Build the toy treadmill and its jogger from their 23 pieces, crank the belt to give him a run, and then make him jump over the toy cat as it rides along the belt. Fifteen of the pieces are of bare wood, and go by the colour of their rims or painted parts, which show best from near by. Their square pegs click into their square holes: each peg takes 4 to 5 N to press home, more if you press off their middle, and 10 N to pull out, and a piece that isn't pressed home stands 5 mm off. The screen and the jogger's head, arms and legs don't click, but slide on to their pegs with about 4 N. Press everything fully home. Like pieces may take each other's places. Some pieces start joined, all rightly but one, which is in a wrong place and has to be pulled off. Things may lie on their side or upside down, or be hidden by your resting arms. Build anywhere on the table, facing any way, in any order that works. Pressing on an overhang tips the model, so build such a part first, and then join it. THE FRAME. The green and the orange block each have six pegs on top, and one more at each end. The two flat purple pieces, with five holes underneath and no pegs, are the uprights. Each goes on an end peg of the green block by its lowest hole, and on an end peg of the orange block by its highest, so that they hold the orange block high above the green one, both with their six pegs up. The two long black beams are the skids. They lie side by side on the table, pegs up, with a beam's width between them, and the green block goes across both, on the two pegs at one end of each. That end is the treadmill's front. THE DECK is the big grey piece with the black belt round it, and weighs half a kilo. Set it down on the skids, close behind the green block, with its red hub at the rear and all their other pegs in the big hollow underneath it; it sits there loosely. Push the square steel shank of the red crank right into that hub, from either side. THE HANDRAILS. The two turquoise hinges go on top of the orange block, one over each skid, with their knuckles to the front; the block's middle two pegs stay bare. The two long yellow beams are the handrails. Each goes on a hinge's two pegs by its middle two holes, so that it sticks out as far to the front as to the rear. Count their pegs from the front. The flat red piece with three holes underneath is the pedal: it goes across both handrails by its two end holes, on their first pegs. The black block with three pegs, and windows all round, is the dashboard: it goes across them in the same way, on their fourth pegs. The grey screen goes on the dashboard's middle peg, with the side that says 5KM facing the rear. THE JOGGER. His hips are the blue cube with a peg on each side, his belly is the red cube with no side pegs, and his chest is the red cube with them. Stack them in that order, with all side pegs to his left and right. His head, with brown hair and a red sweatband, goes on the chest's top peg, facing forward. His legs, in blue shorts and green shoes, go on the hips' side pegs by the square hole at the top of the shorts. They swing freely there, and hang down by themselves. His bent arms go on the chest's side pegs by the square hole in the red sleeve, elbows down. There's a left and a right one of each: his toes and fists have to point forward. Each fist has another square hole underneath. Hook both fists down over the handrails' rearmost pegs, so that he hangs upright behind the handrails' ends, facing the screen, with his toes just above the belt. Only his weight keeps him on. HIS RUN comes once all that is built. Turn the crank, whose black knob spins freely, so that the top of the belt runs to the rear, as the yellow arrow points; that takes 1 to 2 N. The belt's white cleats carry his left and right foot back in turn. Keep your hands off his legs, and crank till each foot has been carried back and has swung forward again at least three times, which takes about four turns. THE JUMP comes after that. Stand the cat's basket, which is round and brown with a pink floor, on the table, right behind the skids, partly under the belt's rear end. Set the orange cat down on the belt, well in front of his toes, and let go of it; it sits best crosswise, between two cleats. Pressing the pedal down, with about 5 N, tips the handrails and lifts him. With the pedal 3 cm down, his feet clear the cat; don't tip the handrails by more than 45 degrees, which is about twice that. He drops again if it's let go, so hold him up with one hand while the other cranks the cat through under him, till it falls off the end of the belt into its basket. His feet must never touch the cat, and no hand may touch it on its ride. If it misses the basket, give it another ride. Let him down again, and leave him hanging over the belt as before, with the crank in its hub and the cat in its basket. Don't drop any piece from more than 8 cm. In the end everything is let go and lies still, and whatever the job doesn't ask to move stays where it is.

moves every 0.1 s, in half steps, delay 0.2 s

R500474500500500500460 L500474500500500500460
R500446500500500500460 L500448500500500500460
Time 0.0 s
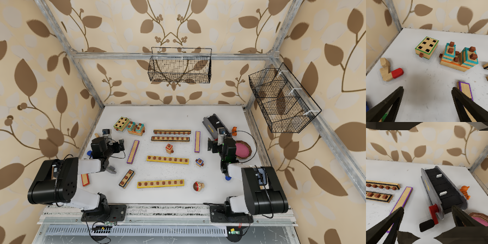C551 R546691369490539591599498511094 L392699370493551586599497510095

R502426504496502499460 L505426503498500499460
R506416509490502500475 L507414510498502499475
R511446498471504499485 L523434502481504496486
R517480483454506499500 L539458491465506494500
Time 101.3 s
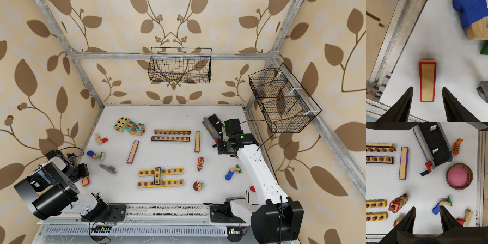C551 R549675341500592540600500500048 L358711318491598516586499551057

L498528503
L500522503
L502516501
L501512498
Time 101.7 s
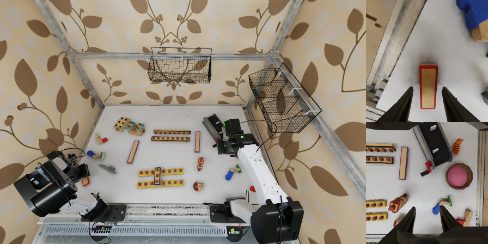C551 R549675341500592540600500500048 L358713319491598516586499551057

L502512497497500498460
L505512496497500498460
L505510496497500498471
L507510497497500498479
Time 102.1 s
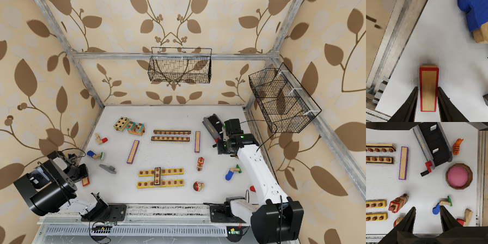C551 R549675341500592540600500500048 L357714319490598517586500551030

L507510497497500498479
L507510497497500498479
L505510496
L505510496
L505510496
L505510496
L505510496
L505510496
L505510496
L505510496
L504484498
L502458497
L504426498
L502396501
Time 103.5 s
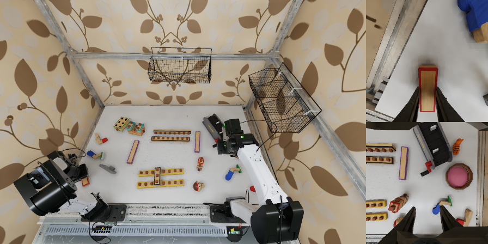C551 R549675341500592540600500500048 L357714319491598516586499551030

L524398517499502502490
L556418525
L601434530490502493490
L623434531490498493490
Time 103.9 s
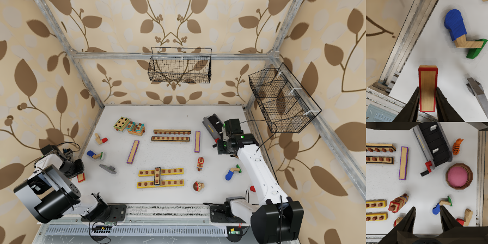C551 R549675341500592540600500500048 L360700323490598519588500548030

L636430526492496497490
L640430517496494499490
L642450500496496502490
L643464492498500503490
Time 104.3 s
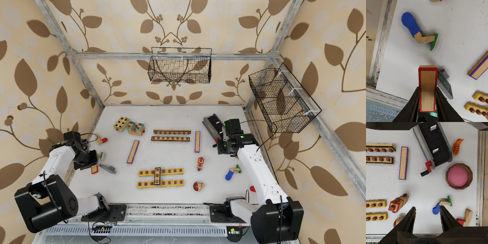C551 R549675341500592540600500500048 L383692331495598517592498539030

L640484482499506504490
L637496477501510506490
L631510468504514505490
L625524459505516506490
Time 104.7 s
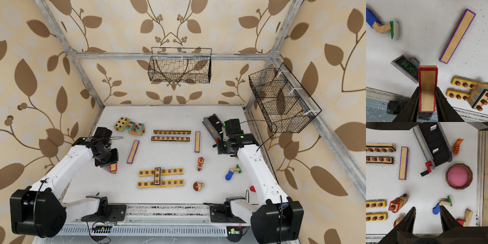C551 R549675341500592540600500500048 L407690330497599516596498527030

L614538446507518505490
L608542445509518504490
L569552465509506501490
L534560490510496500490
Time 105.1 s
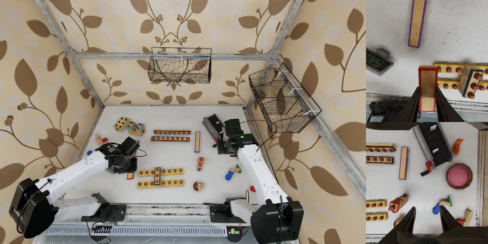C551 R549675341500592540600500500048 L433696319499599516600500505030

L506542512510488500490
L503516517510492500490
L508494520510494500490
L503492517509496501490
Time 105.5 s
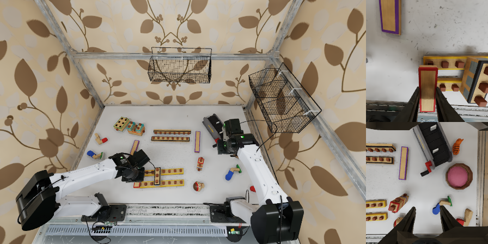C551 R549675341500592540600500500048 L437704315500599516600500505030

L497492510508498503490
L497492510507498505490
L497492508505498503490
L495492507505498503490
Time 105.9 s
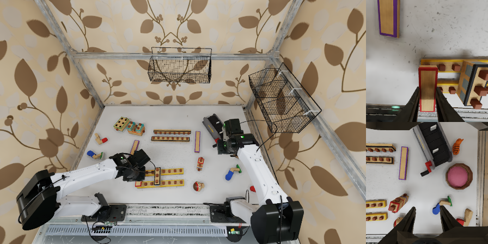C551 R549675341500592540600500500048 L437704317501598518600498505030

L495492507505498503490
L495492507505498503490
L495492507504498505490
L495492507504498505490
L497492505
L497494505
L497494505
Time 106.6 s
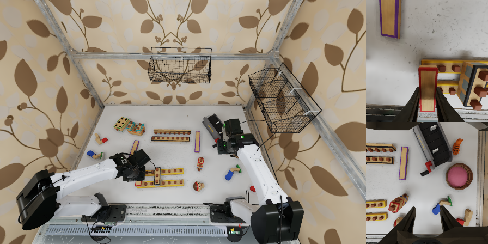C551 R549675341500592540600500500048 L437704317500598519600499506031

L497494505
L497494505
L497494505
L498494503
L500494503
L502494501
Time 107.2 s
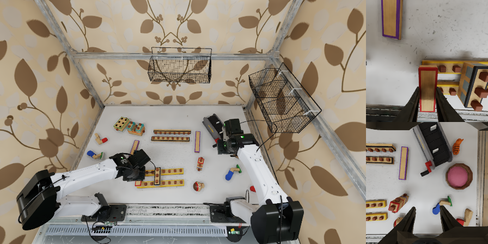C551 R549675341500592540600500500048 L437704317499598520600499506031

L502494501
L502494501
L502496501
hold
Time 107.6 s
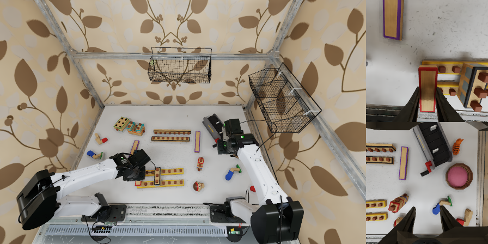C551 R549675341500592540600500500048 L437704318499598520600500506031

hold
L500502500
L501508498
L501514498498502499490
L501518498
L500522497
L501520496
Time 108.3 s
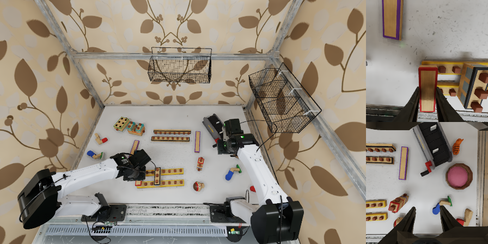C551 R549675341500592540600500500048 L437704318499598520600500506031

L499514494
L500510497
L499508494
L499508494
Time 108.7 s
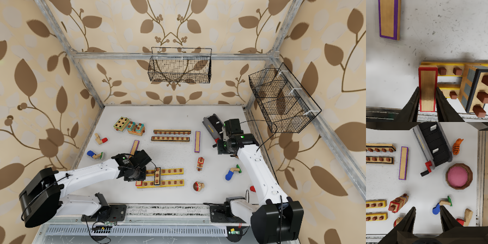C551 R549675341500592540600500500048 L438706318499598520600500506031

L497508493
L497508493
L497508493
L497508493
L497508493
L499508494
L500504497
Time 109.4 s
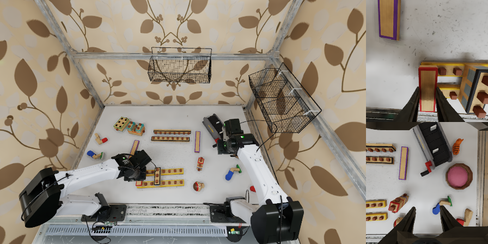C551 R549675341500592540600500500048 L437706318499598520600500506031

hold
hold
hold
L503504500
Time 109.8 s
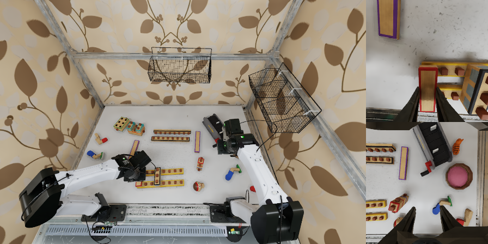C551 R549675341500592540600500500048 L437707317499598520600500506031

L503506500500500497490
L503504500
hold
hold
hold
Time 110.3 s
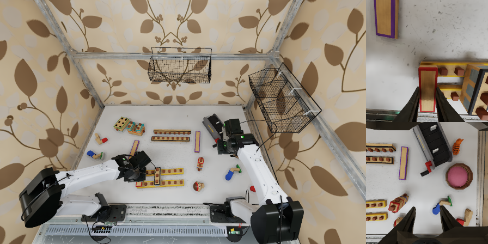C551 R549675341500592540600500500048 L437707317500598520600499506031

hold
L500504500
L499506502
L500506500
L500506500
L500504500
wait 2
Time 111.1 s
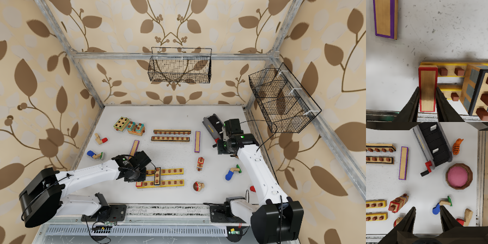C551 R549675341500592540600500500048 L437707317500598520600499505031

hold
L500504500
L500508500
L500506500
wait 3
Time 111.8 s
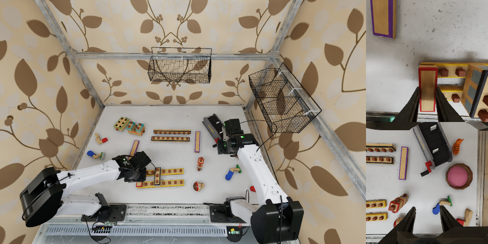C551 R549675341500592540600500500048 L437708317500598520600499506031

L493510493496500502490
L485518487494500505490
L480526480490500507490
L473532473486500512490
L466540466484500516490
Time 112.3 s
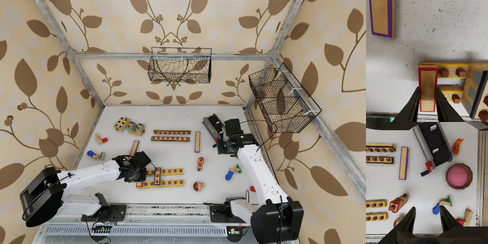C551 R549675341500592540600500500048 L437709317500598520600499506031

L462542461483500517490
L461540462483500517490
L461538462483500517490
L464534464484500516490
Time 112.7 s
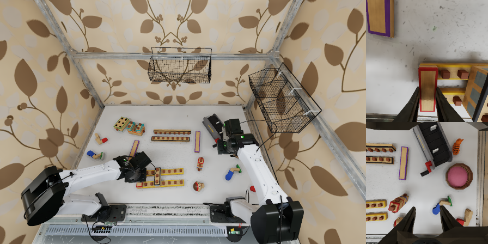C551 R549675341500592540600500500048 L437710317500598519600499506030

L464534464485500514490
L461538448477500515490
L457540430467500516490
L457540433467500516490
L457538433468500517490
L457538433468500517490
L456538434468500517490
L467530450476500513490
L476522461481500509490
L480516469485500507490
L479520468484500508490
L481516474488500506490
L487512481491500506490
L489510485492500504490
L493506490495500504490
L495504494496500502490
L498502499499500502490
L500498503502500501490
L500498503
L502498501500500500518
L502498501500500500518
L502498501500500500515
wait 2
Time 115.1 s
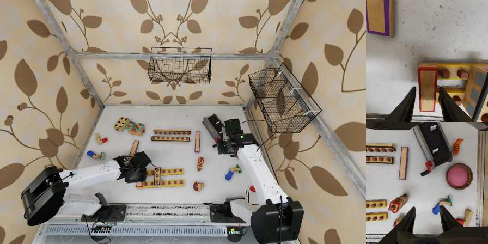C551 R549675341500592540600500500048 L438710317500598519600499506047

hold
hold
hold
hold
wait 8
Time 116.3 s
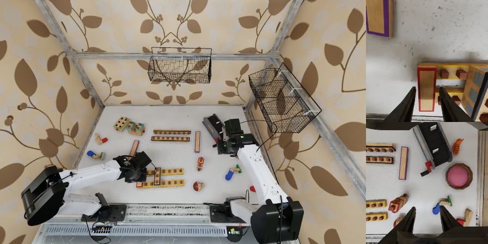C551 R549675341500592540600500500048 L438710317501598519600498506047

R483494520498486499500 L498476496
R467488540495472497500 L499454492
R437482571493448495500 L497436490
R416482590492430494500 L494430488
R396492595489418495500 L476434513503500500500
R385502592489412495500 L463438538504502501500
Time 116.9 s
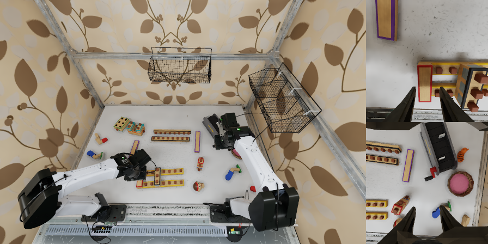C551 R544673349497592538599498513048 L439703318502598521600497506047

R375520583489408495500 L442432567510506500500
R371530575491406496500 L434424583513512499500
R363546565491404499500 L424420583517516500500
R361556558493404500500 L421420576520522502500
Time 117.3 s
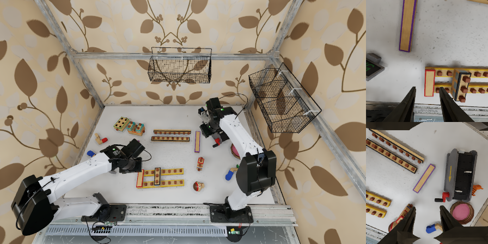C551 R524674369484594529582496557048 L431691329502597526599496510047

R357574543492404501500 L413420563520524507500
R356584533493404503500 L408420557522524511500
R356596516492406504500 L441444534514522508500
R360604503494408505500 L479468512509520504500
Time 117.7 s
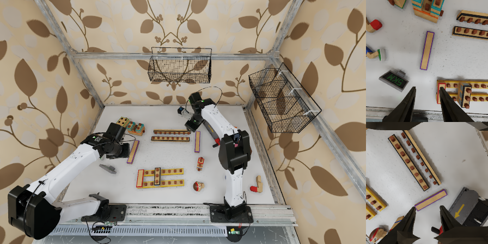C551 R505682380475595520553496585048 L417680341500594535600497508047

R384612491494428505500 L507490497503518500500
R405616482494444505500 L511494495502512497500
R445580481492466504500 L510492497502508497500
R470542491495480507500 L510492497503506495500
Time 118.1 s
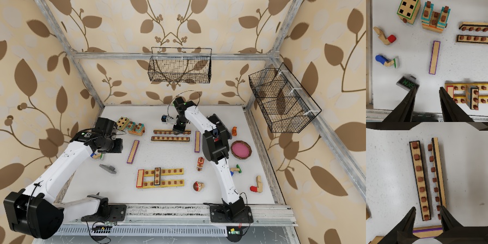C551 R483701383469595505512498599048 L411675344498592539600501502047

R485514497498490506500 L508492499503506495500
R487504498498494506500 L510492500505506496500
R491504496497494505500 L510492500505506496500
R492504494497496505500 L510492500505504496500
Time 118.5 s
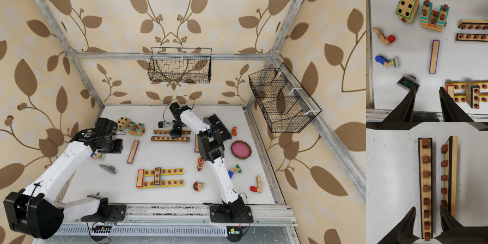C551 R480705383468595503505499600048 L411675344498592538600502501047

R491506491495496504500 L509492501505504496500
R493508490494496505500 L509492501503504495500
R493508490492496504500 L509492501505504496500
R493508490493496503500 L509492501505504496500
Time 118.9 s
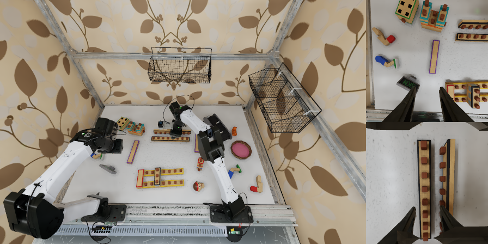C551 R480705383468595504505498600048 L411675344498592538600502500047

R495508489493496503500 L509492501506504495500
R496512488493496503500 L509490501506504495500
R496514488492496501500 L509492501505504493500
R496514488492496501500 L509492501503504495500
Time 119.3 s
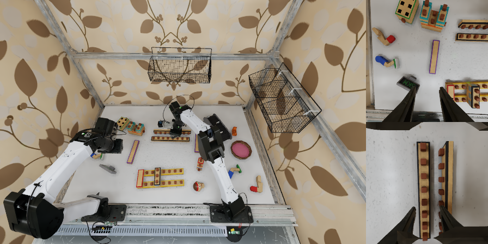C551 R479704384467594504504497600048 L411675344498592538600502500047

R496512488492496501500 L510492500505504496500
R496514488492496501500 L510492500505504496500
R496514488492496501500 L509492501505502496500
R498514486492496501500 L509492501506502495500
R498514486492496501500 L507492500505502496500
R498514486492496501500 L507492500505502496500
R498516486492496501500 L507492500505502496500
R496516485492496501500 L507492500505502496500
R498514486492498501500 L507492500505502496500
R498516486492498501500 L507492500505502496500
R498516486492498501500 L507492500503502495500
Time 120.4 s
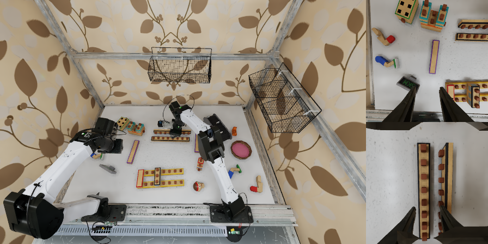C551 R479704384467594504504497600048 L411675344498592538600502500047

R499516487492498501500 L507496500
R499516487492498501500 L506498502
R499516487492498501500 L506500502
R499516487493498500500 L503500502
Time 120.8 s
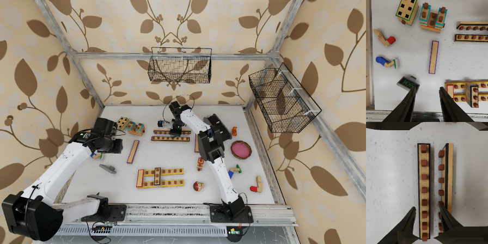C551 R479704383466594504504497600048 L411674344499592540600501500047

R499516487493498500500 L503500502
R501516488493498500500 L503500502
R501516488493498500500 L503500502
R501516488493498500500 L503500502
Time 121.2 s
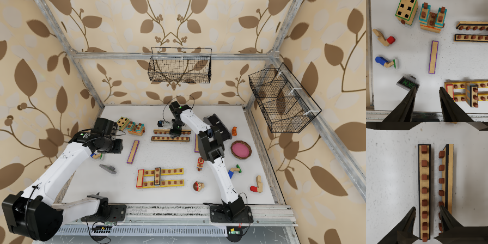C551 R479704383466594504504497600048 L411674344500592540600501500047

R501516488493498500500
R503516490493500500500
R503516490494500498500
R503516492494500498500
R503514492494500498500
R503514492
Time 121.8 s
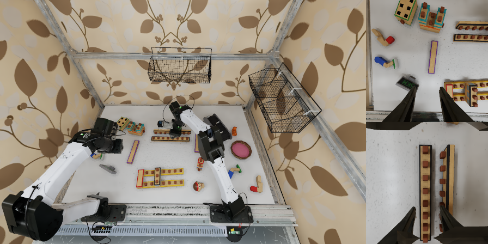C551 R479704383465594503503498600048 L412674344500592539600500499047

R503520490492500497500
R504526488490500497500
R503528485490500497500
R504524488491500499500
R503516490494500498500
R501514491
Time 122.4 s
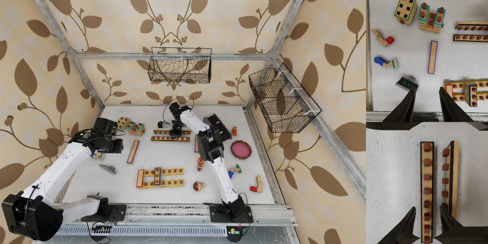C551 R479706382466594501503500600048 L412674344500592540600500499047

R503512492
R500504497497500500500
R499496502502500501500
R499496502
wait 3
R494512501
R488526499
R488530499
R486534500
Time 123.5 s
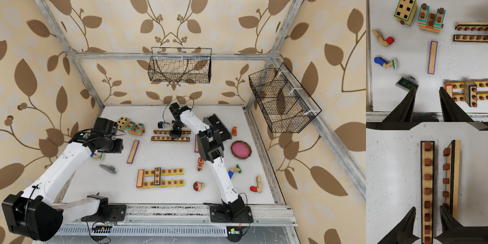C551 R479707382466594501503500600048 L412674344500592540600500499047

R484534498
R482536497
R485538494
R486536495
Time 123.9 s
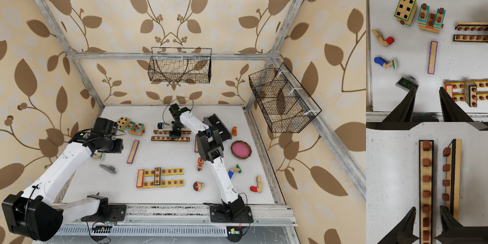C551 R478710383465594502502499600048 L412674344500592540600500499047

R486536495
R488536496
R489532495
R492526494
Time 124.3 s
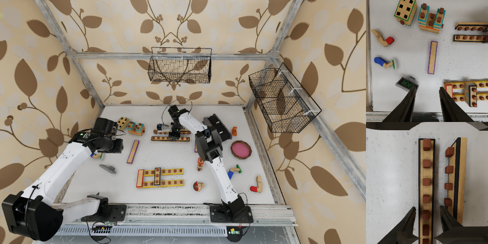C551 R476712383465594502502499600048 L412674344500592540600500499047

R493522493
R495520494497502498460
R496520492497502498460
R496518492497502498479
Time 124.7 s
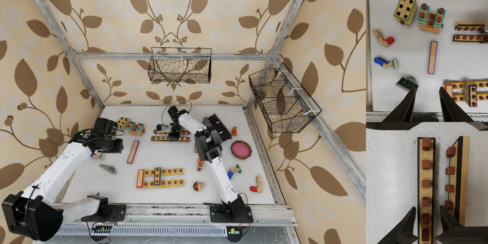C551 R476713383465594502502499600039 L412674344500592540600500499047

R496518492497502498478
R496518492497502498478
R496518492
R496518492
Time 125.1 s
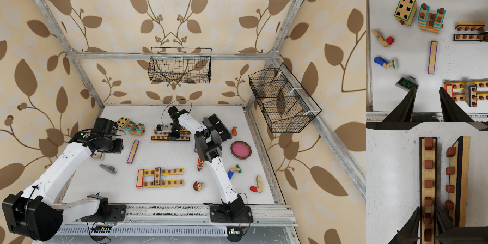C551 R476713383465594502502499600031 L412674344500592540600500499047

R496518492
R496518492
R496518492
R495518494
R496518492
R496518492
R496518492
R495490494 L514504529507502505510
R496462495 L528508561514504508510
R496412495 L555514603525506513506
R495368497500502500490 L571512634536502516500
R512380501501514498490 L590508645547500514500
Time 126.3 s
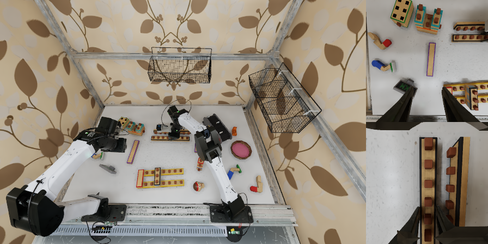C551 R476709383465594501502500600031 L416678349500591541600503495057

R532418496496526495490 L600506650553498511500
R567462496486552488490 L612506636557494506500
R593458510489574487490 L621504630559492503500
R607436525497588490490 L632506611560492499500
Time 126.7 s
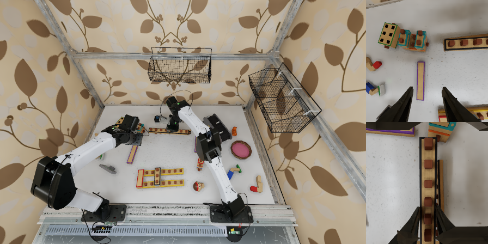C551 R476698383466594503510501599031 L433685368496584555599512489057

R616420541507598493490 L638508596561490494500
R612420546515600496490 L641512574560490489500
R608434538515600496490 L646514557560488484500
R608446528516600499490 L645518534559488479500
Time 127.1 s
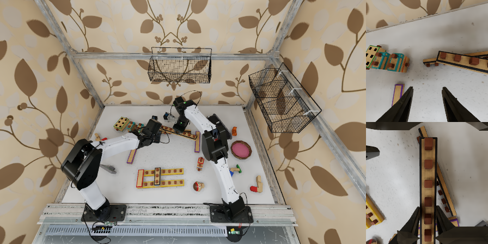C551 R493694384476597509551504586031 L457694380497570572598516489057

R607452525517602500490 L642522518559486476500
R613452521520602502490 L636528496557486472500
R611446523525602503490 L628532483556484466500
R612446516528602503490 L583522510544484470500
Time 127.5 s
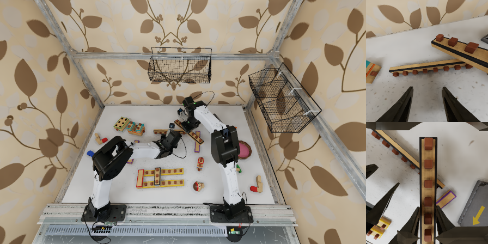C551 R507693383486598517581502558031 L479703380501554584599513490057

R612448511529602504490 L542508545533484474500
R580452515528576503490 L508482555521484481500
R548454522524548500490 L490470545518486486500
R521456529522526501490 L489478522510490493500
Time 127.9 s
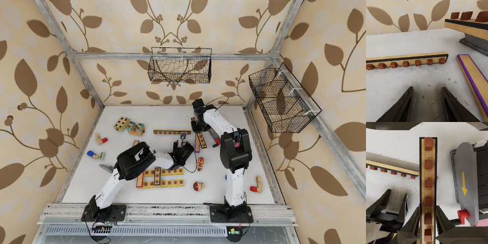C551 R524691380498597525599500511031 L495712380505539592600503494057

R513462524518514498490 L493490507507494497500
R513464519516510499490 L494494505504494498500
R513464519515508496490 L492496504504494498500
R513464516515508496490 L492496504504496501500
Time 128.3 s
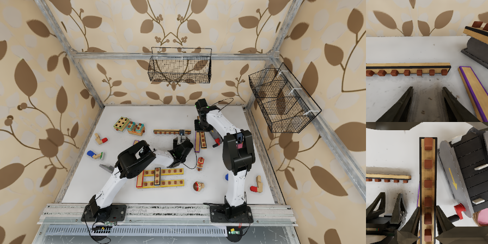C551 R525691382499596529600500502031 L495710382504536593600500496057

R513464516515506496490 L492496504504496501500
R513464516514506498490 L492496504503496500500
R513464516514506498490 L492498504503494500500
R511464515514506498490 L492498504
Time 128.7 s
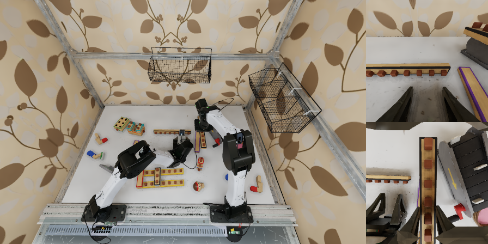C551 R526690382499596529600500502031 L495709382504535593600499496057

R511464515514506498490 L492498504
R511464515514506498490 L492498504
R511464515514504498490 L492498504
R511464515514504498490 L492498504
R511466515514504498490 L493498503
R512468514512504496490 L494500501
R511468513512504496490 L496502502
